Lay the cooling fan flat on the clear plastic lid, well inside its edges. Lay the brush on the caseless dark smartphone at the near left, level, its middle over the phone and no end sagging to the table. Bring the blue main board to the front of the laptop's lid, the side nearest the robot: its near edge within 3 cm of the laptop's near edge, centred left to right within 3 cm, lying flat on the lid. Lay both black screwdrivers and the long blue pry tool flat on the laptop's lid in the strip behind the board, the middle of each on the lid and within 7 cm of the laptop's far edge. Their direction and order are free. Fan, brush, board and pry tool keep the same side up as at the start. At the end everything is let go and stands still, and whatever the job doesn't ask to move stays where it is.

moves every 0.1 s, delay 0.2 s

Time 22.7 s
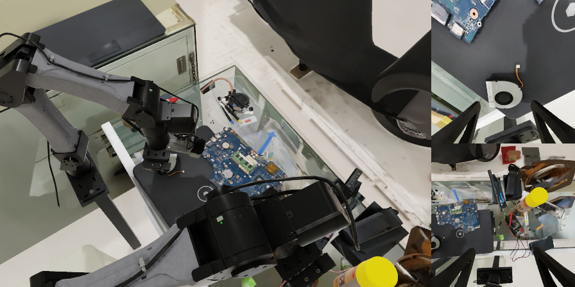C559 R535641288544586526553498415092 L467705357505600501493501400081

L492515501
L492514501
L492514501
L492513501500500503500
L491511501500500503500
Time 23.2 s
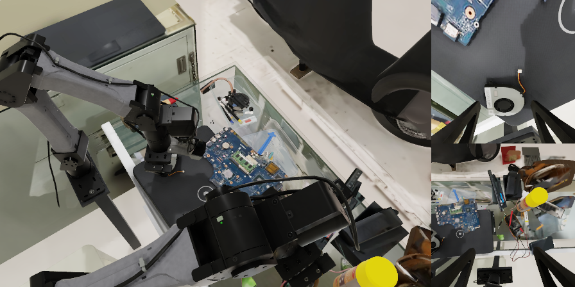C559 R535641288544586526553498415092 L468708357506600501493501400081

L491508501500500503500
L491508501500500503500
L490508501500500503500
L490508501500500503500
L492506501500500503500
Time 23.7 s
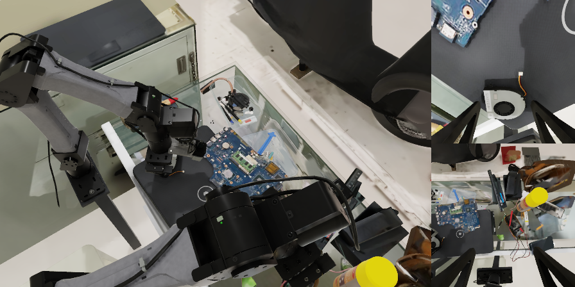C559 R535641288544586526553498415092 L468709357506600501493501400081

L496503500
L498501500
L498501500
hold
L499500500500500500472
L500500500500500500472
